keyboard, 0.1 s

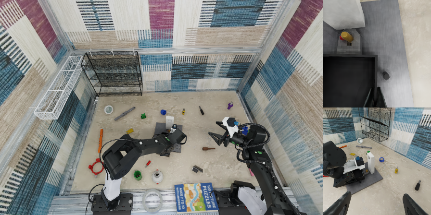R 254 686 399, -74 21 63, 65 1 76, 74. L 50 887 416, 15 86 49, 96 -1 -27, 3. Camera 915, -2 79 62, 100 2 0

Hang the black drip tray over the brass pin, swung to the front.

R> x1 L> d2 w1 q2 x3
